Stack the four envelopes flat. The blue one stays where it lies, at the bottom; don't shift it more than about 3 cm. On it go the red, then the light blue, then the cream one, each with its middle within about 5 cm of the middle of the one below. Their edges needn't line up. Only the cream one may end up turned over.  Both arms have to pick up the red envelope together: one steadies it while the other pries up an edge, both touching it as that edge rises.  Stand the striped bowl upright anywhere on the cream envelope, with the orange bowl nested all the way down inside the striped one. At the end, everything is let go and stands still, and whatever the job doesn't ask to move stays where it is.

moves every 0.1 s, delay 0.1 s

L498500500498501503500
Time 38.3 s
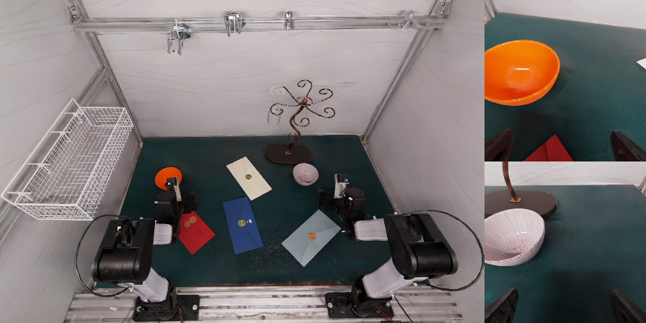C551 R590712380498546589600501502092 L437713374494549587600497509092

L496500500496502505500
L493501501491504511479
L490497504488506515479
L487495505484509520469
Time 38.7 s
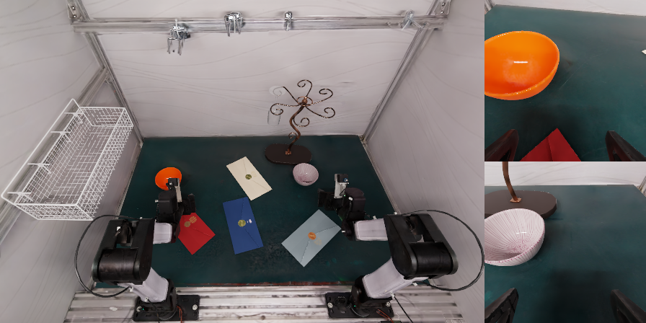C551 R590712380498546589600501502092 L437715374493555583600504506071

L484498502480512523479
L482505498475515526470
L481510494471517527480
L481514492469519526470
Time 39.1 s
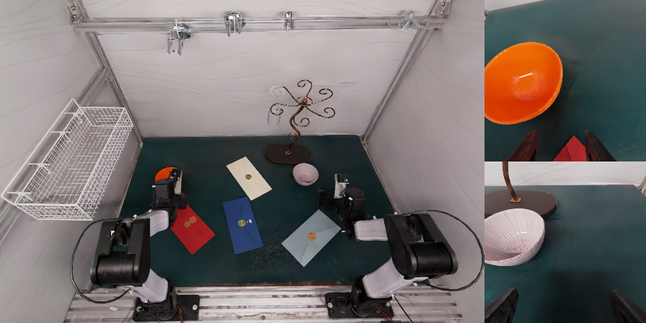C551 R590712380498546589600501502092 L432712377490567574597524491032

L482520489466521525479
L482524486464523523477
L482524485463525522488
L484522485466525518500
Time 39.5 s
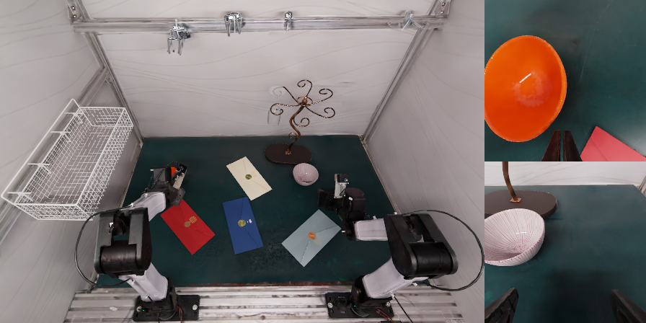C551 R590712380498546589600501502092 L427715379487583554585538463000

L486520485469523515500
L489518483475519511500
L491515485479516508500
L493511487485511506500
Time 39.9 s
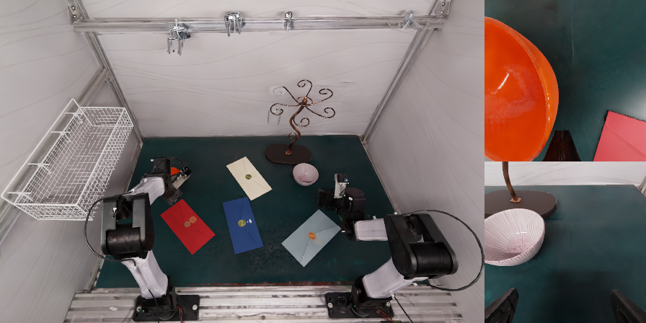C551 R590712380498546589600501502092 L424719377486592536571535439000

L495507491489508504500
L496504493493505503500
L496503495495503502500
L497502496496501501500
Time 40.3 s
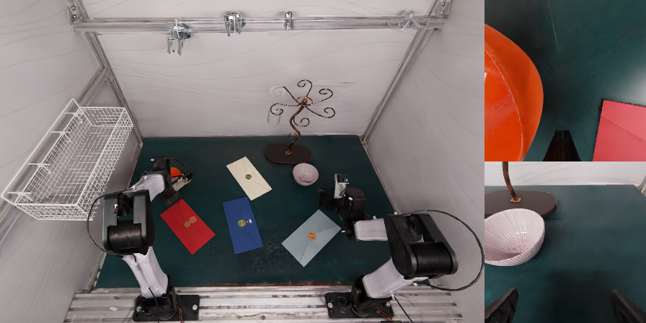C551 R590712380498546589600501502092 L423720376485594531565533432000

L497502497496500501500
L497502498
L498501498
L499501498
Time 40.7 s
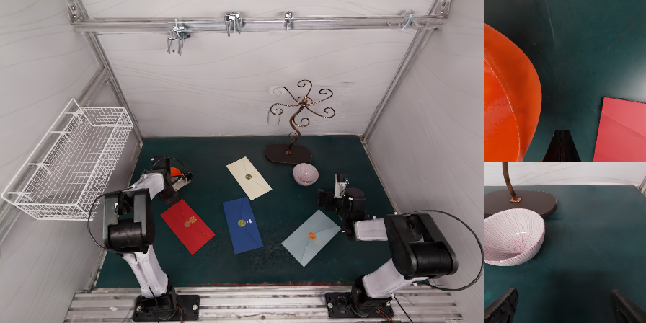C551 R590712380498546589600501502092 L423721376484595529565532431000

hold
hold
hold
hold
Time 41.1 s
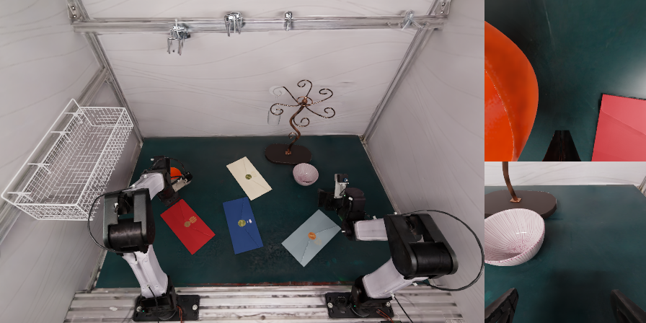C551 R590712380498546589600501502092 L422721375484595528565531431000

R495502496498500501500 L499504501502500500500
R490504491495499502500 L499509501504501500500
R482502485493498504500 L500515498503500500500
R473498480492497505500 L501521493
R465494477492496506491 L502519494
R461495474490495506491 L502518495500500499500
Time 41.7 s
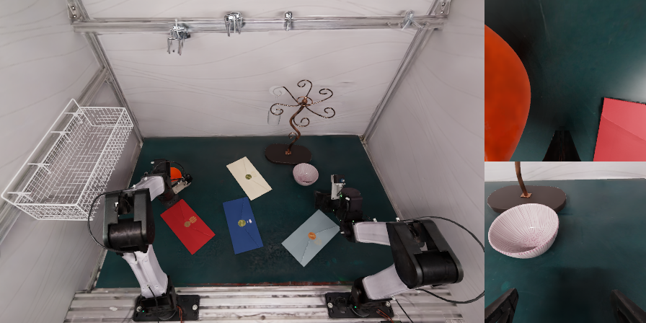C551 R582710376491549587600505507088 L422725374484594529565532431000

R459496472489495506490 L504516494
R459495473489495506495 L506519488497500499500
R458492476490495506493 L510523480493500498500
R458488479491495506495 L515526472490501496500
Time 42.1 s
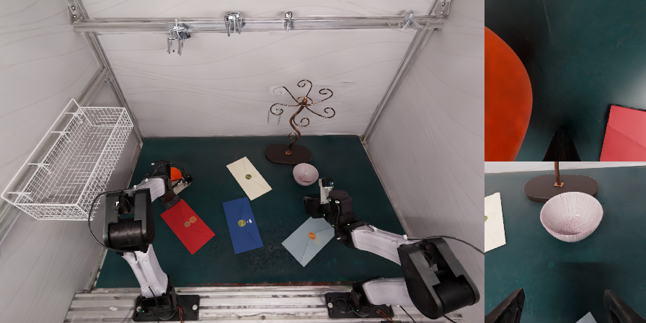C551 R567708367480556580598512517077 L422725376483593533565536433000

R456487479491495506492 L521530463487501495500
R456487478491495506495 L528533454484501493500
R456488478491495506493 L533532453484501492500
R456489478491495505495 L538532450483501491500
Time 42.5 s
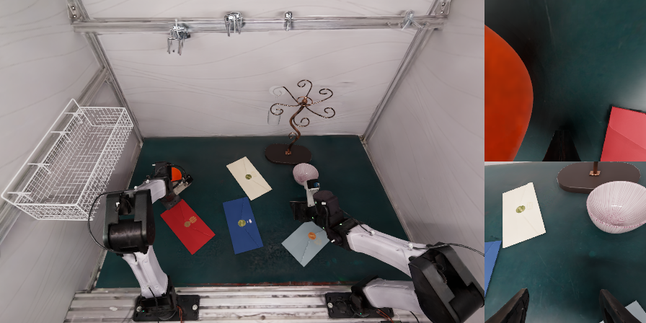C551 R550705360468561573595519526068 L422725375480592535564539434000

R455489478491495504492 L540532448483502491500
R454489479491495504494 L540532447483501491500
R454494479490495503492 L539531446482501491500
R455497478489495502495 L538531446482501491500
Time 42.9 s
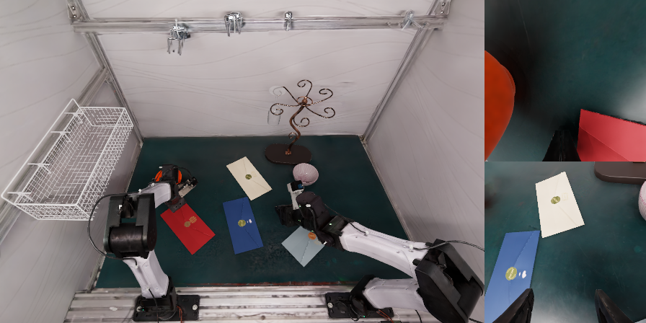C551 R534701353458564564591525534058 L428725373480591536564540434000

R454499477488495501495 L537531445482501491500
R453499477489494501500 L536530445482501491500
R453500477489494500500 L536530445482501491500
R453503477490493500500 L537530444482502491500
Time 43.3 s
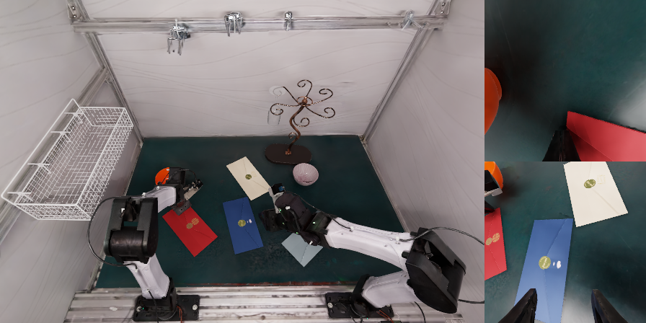C551 R518700345452570553587530539054 L433725370479591536564541435000

R457505479491493500500 L535530445481503491500
R462506481492494500500 L530529448481503491500
R472506486493495500500 L520526457484501493500
R477505490495496500500 L514523464487501495500
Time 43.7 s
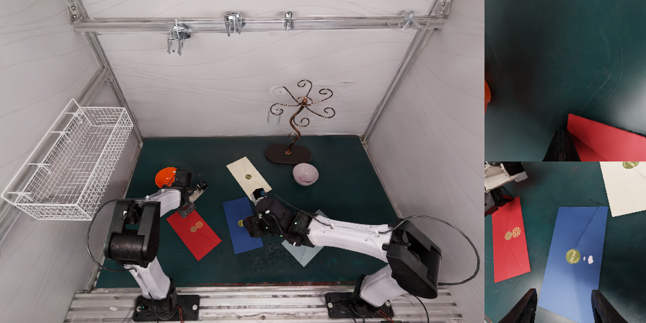C551 R505703340449574544584532543054 L438725368480591536564540434000

R485504493496498500500 L510516471489501496500
R489502494497498500500 L507511477491501496500
R492500496 L507511477491501496500
R494499497 L508511477491501496500
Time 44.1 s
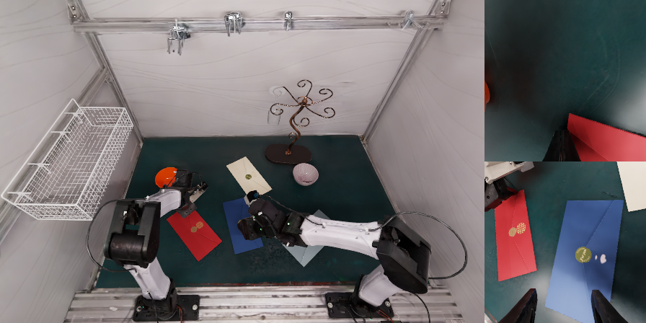C551 R503704338449575542584533544054 L438725368480591536564540435000

R494498498 L508511477491501496500
R495499498 L508511477491501496500
R495498498 L508511477491501496500
R496499498 L508511477491501496500
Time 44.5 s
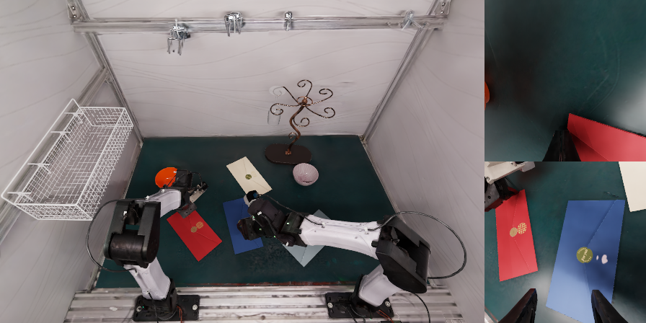C551 R502704338448575541583533544054 L438725368480591536564540434000

R498500498 L507511478492501496500
L507511478492501497500
L507511479492501497500
L506511479492500497500
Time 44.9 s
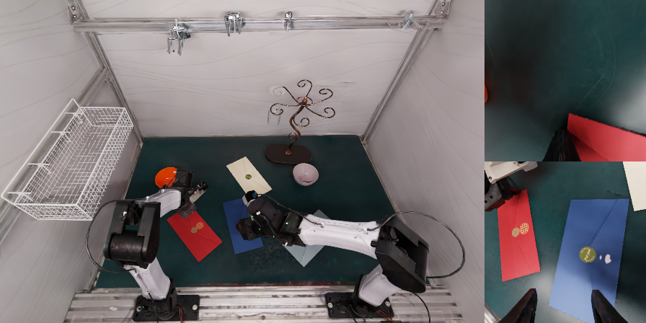C551 R502704338448575541583534544054 L438725367481592535564539434000

L506511480493500497500
L505511482493500498500
L504510485494501499500
L503510487494501499500
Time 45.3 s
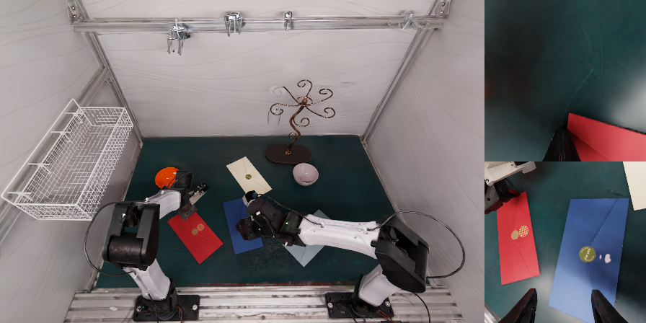C551 R502704338448575540583533544054 L439725365483592535565537434000

L503510487494501499500
R495500499 L500504488494501499500
R490501497499498500500 L498497490494501499500
R481501494498496501495 L496487491494501499500
R476501491496495501495 L494478496496500500500
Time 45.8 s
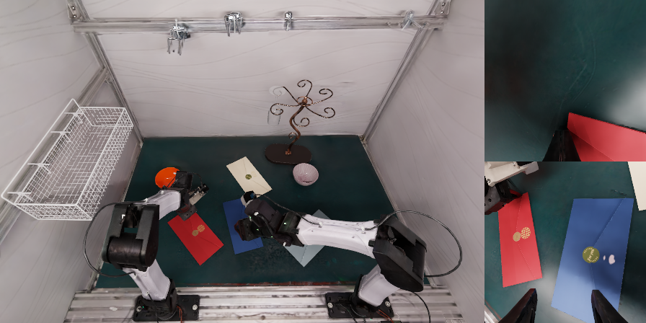C551 R499704337447575539582534545052 L440725363485594530565533431000

R469501488495493502493 L495476501499492498514
R465501486493492502500 L494474510503483496511
R464502485493491502494 L496475516507473494527
R464502484492491502500 L496476519508466493518
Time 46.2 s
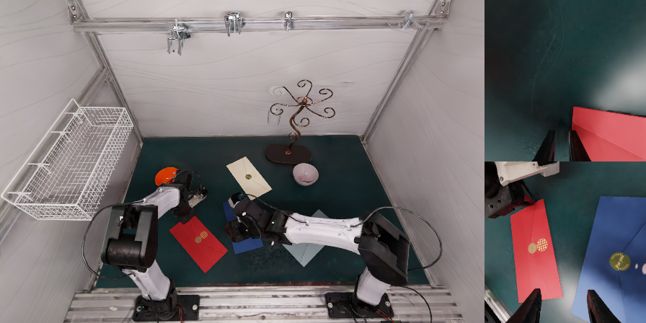C551 R487704334443576531578538550044 L441723356487598517573521435019

R465504483492490502494 L497479519508461493526
R465505482491490502500 L498481519508459494516
R466508482491489501500 L499486518507457495524
R466510482491489501500 L499489517506457495516
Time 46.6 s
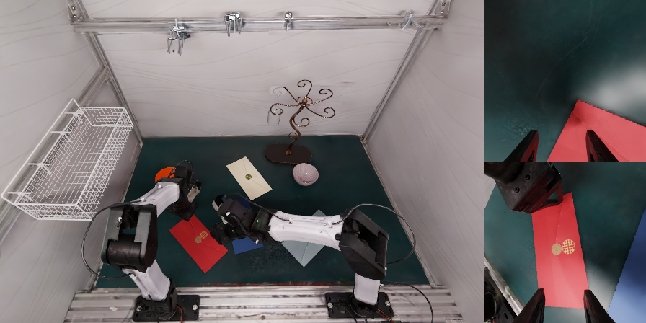C551 R474705330438576520571544554038 L442720355489599511593514466051

R471513484492490501500 L500490517506457496523
R476515485493491501500 L501490518506457497515
R484515488494493500500 L502491518506457498523
R488513491496494501500 L502492518506457499515
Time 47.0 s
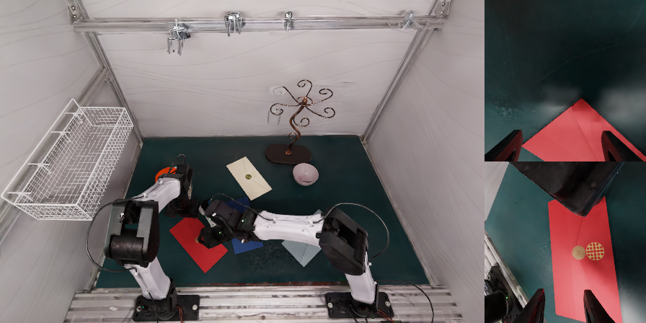C551 R465709326436576509566549556038 L444720352492600503600508505081

R493508494497496501500 L502493517506457500509
R495505496499497501500 L502494517505457501500
R496502498 L501494518506461502500
R496500499 L501495519506465502500
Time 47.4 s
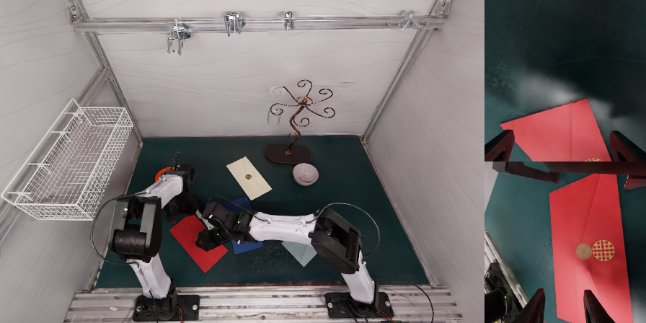C551 R464711324436577506566550556038 L446720351493600495590508543090

R496500499 L499495519507473503500
R497500500 L498495521507478503500
R497500500 L497495522508485504500
R497500500 L497495523508490504500
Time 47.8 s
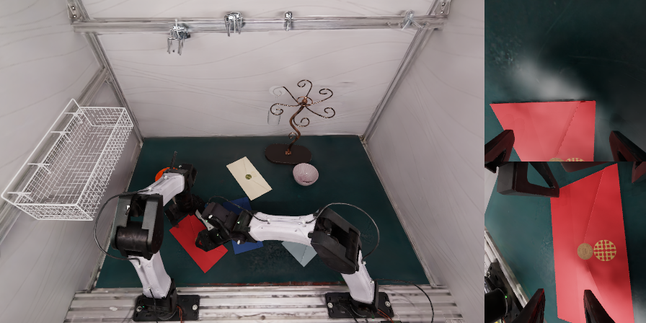C551 R464711324436577505565551556038 L448721349495599491577510563090

R498500500 L496494523508494504500
L496494524509497504500
L495494524509498504500
L495494524509499504500
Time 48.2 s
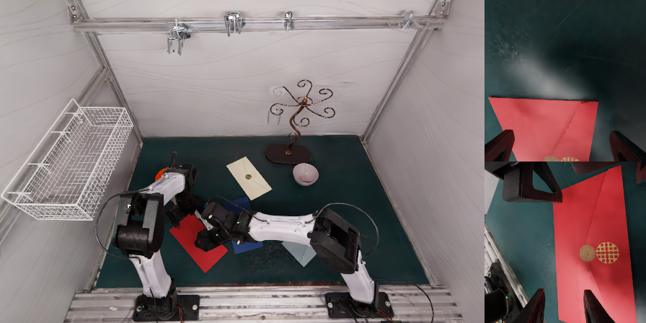C551 R463711324435576505564551557038 L448721349495599490574510567090

L495495523508500504500
L495497517507500504500
L496499509504500503500
L497500503
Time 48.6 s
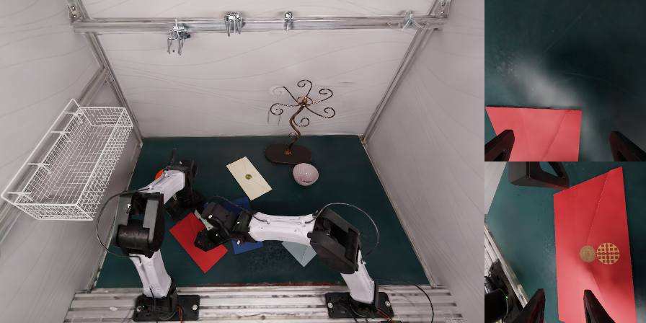C551 R463711324435576505564551558038 L447720355492600497573508568090

hold
hold
hold
hold
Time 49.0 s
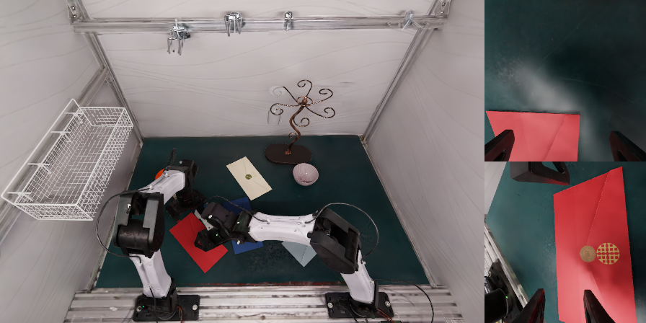C551 R463711324435576505564551558038 L447720355491600498573508568090

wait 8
R503499494499499500500 L504499493499499500500
R505498489 L507497488499498500500
R508495482499498500500 L512494483
R509488477500497502500 L514490481502497499500
R504484478501498505500 L513493484503497499500
